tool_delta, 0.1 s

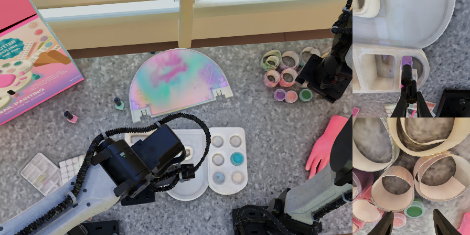R 335 779 279, 0 100 1, 82 0 -57, 53. L -78 733 52, 0 100 0, 12 0 -99, 14. Camera 815, 0 97 25, 100 0 0

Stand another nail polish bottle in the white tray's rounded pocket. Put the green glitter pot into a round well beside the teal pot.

R492502512499498500501 L502488502500499501495
